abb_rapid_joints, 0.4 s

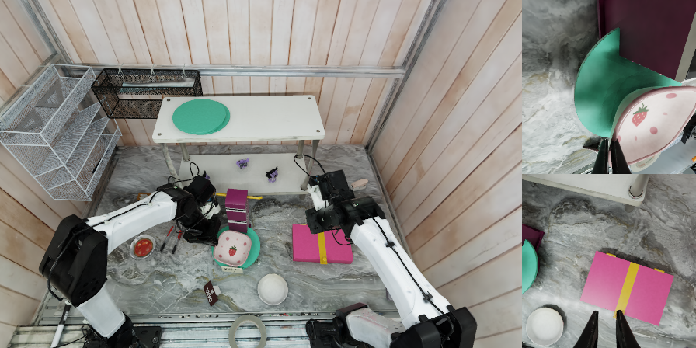R joints 15 67 61 -57 1 1, 270 -237 191, 44 10 -89, 24 -97 1, 17. L joints -33 100 71 -54 21 -26, 250 69 94, -10 -36 -93, -13 -92 37, 3. Camera -118 -57 882, 63 -2 -78, -2 -100 1
T_ROB_R: MoveAbsJ [14.7,67.3,61.4,-56.6,1.4,0.6], vmax, fine, tool0;
T_ROB_R: g_MoveTo 16.8;
T_ROB_L: MoveAbsJ [-32.8,100.1,71.1,-53.9,21.1,-26.0], vmax, fine, tool0;
T_ROB_L: g_MoveTo 2.7;

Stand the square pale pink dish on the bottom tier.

T_ROB_R: g_MoveTo 17.4;
T_ROB_L: MoveAbsJ [-32.6,100.7,73.3,-53.9,22.0,-25.9], vmax, fine, tool0;
T_ROB_L: g_MoveTo 0.0;
